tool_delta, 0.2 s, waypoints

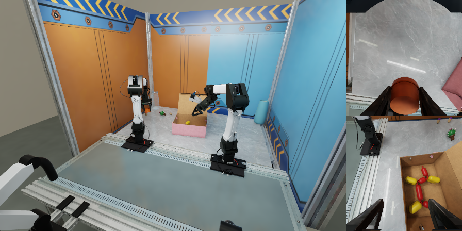R 156 437 1072, -66 73 19, 32 4 95, 79. L -223 498 1280, 12 99 5, 99 -12 0, 50. Camera 634, 0 39 92, 100 0 0

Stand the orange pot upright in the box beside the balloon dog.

R541474462499540501501 L450558461478492502457
